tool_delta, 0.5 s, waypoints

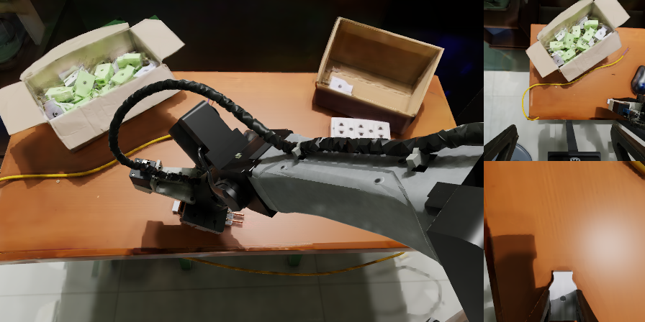R -78 536 189, -48 87 8, 17 0 98, 26. L -279 250 211, -1 89 45, 100 -1 5, 93. Camera 553, 2 89 46, 100 -2 0

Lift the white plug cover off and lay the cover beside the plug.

R500500501499501500494 L500500500
